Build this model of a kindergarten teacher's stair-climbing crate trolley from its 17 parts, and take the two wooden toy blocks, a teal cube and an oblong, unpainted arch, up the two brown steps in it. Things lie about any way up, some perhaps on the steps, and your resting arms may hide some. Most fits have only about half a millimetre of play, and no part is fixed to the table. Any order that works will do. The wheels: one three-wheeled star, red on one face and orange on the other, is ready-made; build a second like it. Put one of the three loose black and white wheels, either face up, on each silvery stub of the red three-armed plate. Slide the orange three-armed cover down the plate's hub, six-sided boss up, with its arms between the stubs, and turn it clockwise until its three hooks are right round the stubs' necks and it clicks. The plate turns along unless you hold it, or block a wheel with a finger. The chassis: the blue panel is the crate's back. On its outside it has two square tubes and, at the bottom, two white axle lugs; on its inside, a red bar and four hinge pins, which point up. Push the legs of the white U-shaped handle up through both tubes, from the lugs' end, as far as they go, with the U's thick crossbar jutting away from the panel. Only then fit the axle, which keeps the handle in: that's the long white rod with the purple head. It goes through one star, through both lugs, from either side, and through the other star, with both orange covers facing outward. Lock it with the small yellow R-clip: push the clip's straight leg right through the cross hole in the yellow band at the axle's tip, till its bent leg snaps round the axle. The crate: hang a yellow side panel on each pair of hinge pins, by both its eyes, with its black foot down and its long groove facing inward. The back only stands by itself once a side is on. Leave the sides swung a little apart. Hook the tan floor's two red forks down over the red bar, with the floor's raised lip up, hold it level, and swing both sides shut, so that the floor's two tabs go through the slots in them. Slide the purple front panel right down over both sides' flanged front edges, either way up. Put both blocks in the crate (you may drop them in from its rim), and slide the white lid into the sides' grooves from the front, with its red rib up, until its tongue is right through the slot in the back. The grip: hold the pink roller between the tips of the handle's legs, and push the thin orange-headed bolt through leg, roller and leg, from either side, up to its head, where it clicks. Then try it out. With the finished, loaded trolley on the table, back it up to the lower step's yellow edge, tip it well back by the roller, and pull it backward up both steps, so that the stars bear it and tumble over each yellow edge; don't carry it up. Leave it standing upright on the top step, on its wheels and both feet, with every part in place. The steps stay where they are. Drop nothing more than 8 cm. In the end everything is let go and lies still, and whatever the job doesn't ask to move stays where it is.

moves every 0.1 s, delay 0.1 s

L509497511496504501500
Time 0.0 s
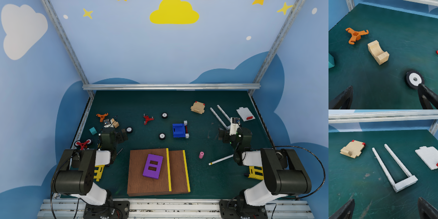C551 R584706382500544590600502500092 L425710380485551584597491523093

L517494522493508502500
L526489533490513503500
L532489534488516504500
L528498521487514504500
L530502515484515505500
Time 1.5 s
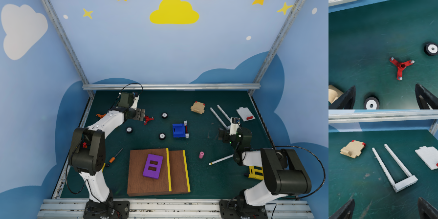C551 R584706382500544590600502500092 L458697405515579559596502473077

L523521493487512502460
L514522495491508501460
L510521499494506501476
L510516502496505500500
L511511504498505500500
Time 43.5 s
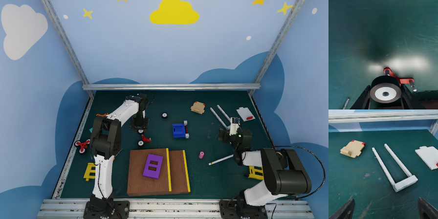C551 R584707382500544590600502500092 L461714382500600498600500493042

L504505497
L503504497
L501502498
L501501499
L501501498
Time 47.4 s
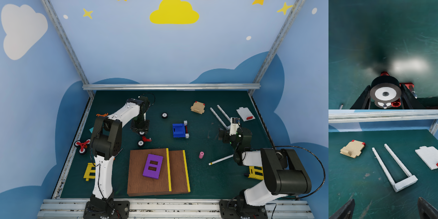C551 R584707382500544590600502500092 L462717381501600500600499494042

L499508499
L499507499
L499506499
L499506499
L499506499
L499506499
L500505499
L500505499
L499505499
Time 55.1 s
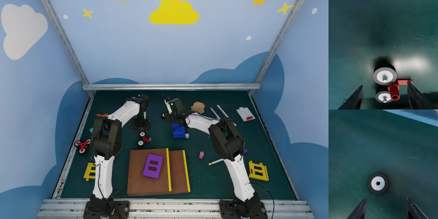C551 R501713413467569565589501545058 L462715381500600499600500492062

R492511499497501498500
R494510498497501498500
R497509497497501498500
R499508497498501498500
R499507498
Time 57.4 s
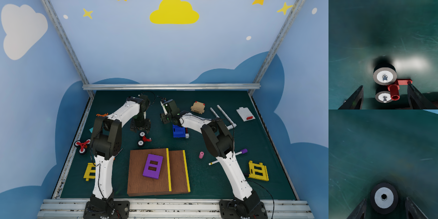C551 R495721418468571563589500545058 L462715381500600499600500492062

R500504505
R500506504
R500506505
R500505505
R501505503
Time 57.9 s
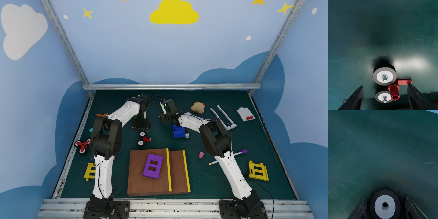C551 R494723419468570564589500545058 L462715381500600499600500492062

R502503502
R502501502
R502501502
R503502501
R503502501
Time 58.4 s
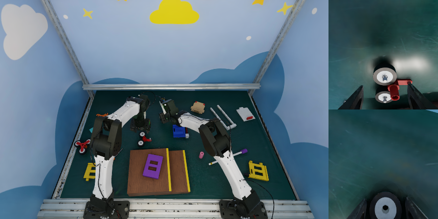C551 R494723420468570564590500545058 L462715381500600499600500492062

R503502501
R503502501
R503502501
R502502500
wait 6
R500501499499500500487
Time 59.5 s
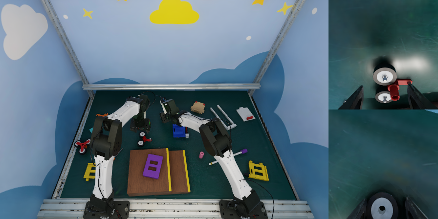C551 R495723420468570564589500545058 L462715381500600499600500492062

R500501499499500500487
R500501499499500500493
hold
hold
hold
R500500500500500500460
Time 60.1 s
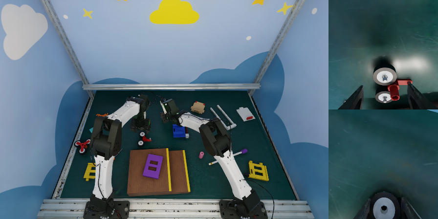C551 R494723420468571563589500545046 L462715381500600499600500492062

R500500500500500500460
R500501500500500500460
R500500500500501500460
R501501500500501499460
R501493500
R500486500
R501479500
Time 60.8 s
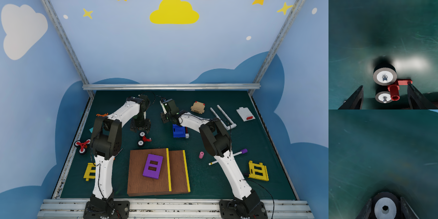C551 R494723420468571563589500545041 L462715381500600499600500492062

R500472501
R500472502
R499473503503500502490
R498473504504500503490
R498473505505500503490
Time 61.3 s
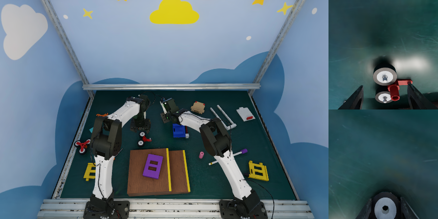C551 R495723419470574560589500545041 L462715381500600499600500492062

R498473504504500503490
R498473504504500503490
R498473504504500503490
R498475505504500503490
R498481504504500502490
R499491503
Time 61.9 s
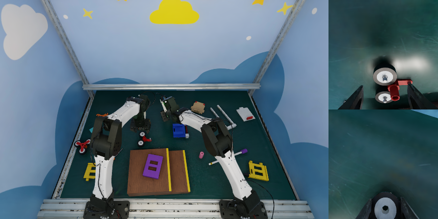C551 R495718419469572562589500545041 L462715381500600499600500492062

R499499502
R500503502
R499503502
R499503501
R499502501
R499502501
R500502501
R500503501
R500503500
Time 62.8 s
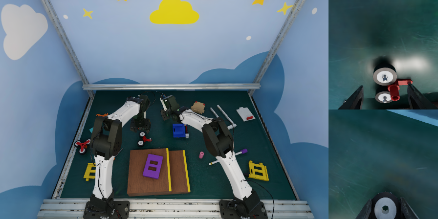C551 R494716420468571563589500545041 L462715381500600499600500492062

R500504500
R500504500
R501504500
R501504500 L491489503500498500500
R501504500 L482478506500495500500
R501504500 L469477508500491500500
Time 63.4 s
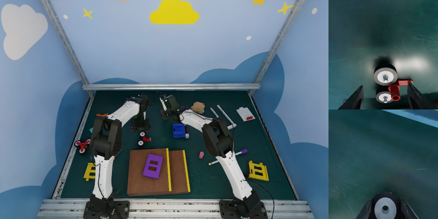C551 R494715420468570564589500545041 L460714381500600498600500494062

R500504500 L461478510501489500500
R500504500 L460484507500489500500
R497494495499498500490 L460487505500489500500
R493484491499496500490 L461488505501489500500
R489474487499494500490 L459490505502489500500
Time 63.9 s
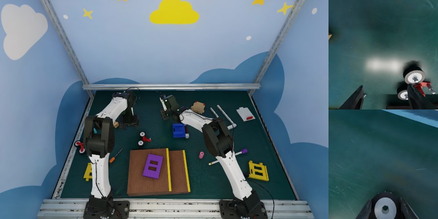C551 R494716420468570563589500546041 L443711385500600497599500511062

R489473487499494500490 L471490504502492500500
R483469478500489500490 L471492502502492500500
R476465467500484500490 L469494501502491500500
R473464463499483501490 L470495501502492500500
R471469455499480501490 L478495501502494500500
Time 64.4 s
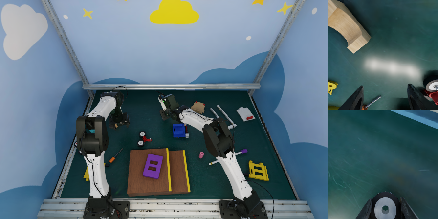C551 R490711416463571560584498554041 L429711386501600497597500525062

R473478450498478500490 L492495502
R478487451497479499490 L502494502
R477490450497478500490 L504494502
R477489448498477500490 L504494502
R479488450498479501490 L504494502
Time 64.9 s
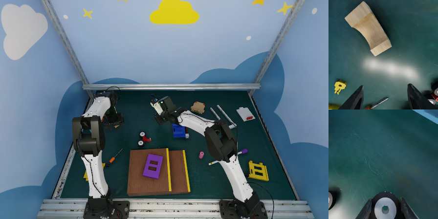C551 R482709402452573548570499572041 L425712386501600498596500528062

R478486449499478502490 L504494502
R478487448500477503490 L504495502
R480489451500478504490 L503495502
R482493454500480504490 L501495501
R483496459501482505490 L500495501
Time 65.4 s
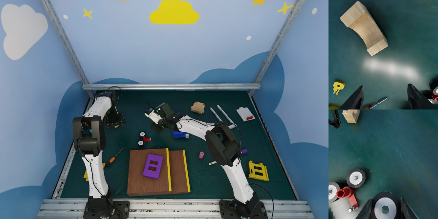C551 R476711387443574535552500586041 L427712386501600498596500527062

R486497463501484505490 L499495501
R487495467501486505490 L499495500
R488491472501488505490 L499496500
R489487477501490505490 L499498500
R491487481501492505490
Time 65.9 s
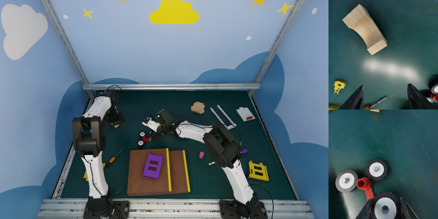C551 R474716379439574527541500591041 L427710386501600499596500527062

R493489483500494504490
R494492483500494503490
R494494483499494503490
R495496482499494503490
R495498482499495503490
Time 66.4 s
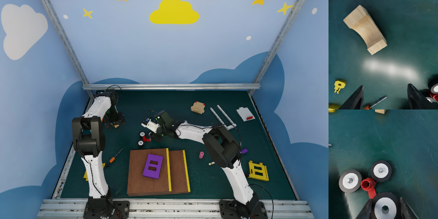C551 R473716378437573527538499592041 L427710386501600500596500527062

R496498483498495502490
R495495484498495502490
R496494484498496502490
R496495484498496502490
R496495484498496502490
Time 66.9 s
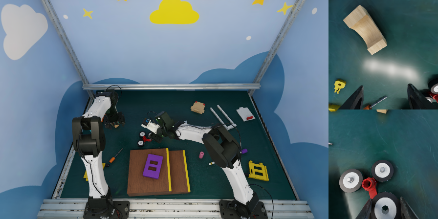C551 R473717378436572527538499593041 L427710386501600500596500527062

R496495484498496502490
R497495486498496501490
R498495490498497501490
R500495495
R502496499
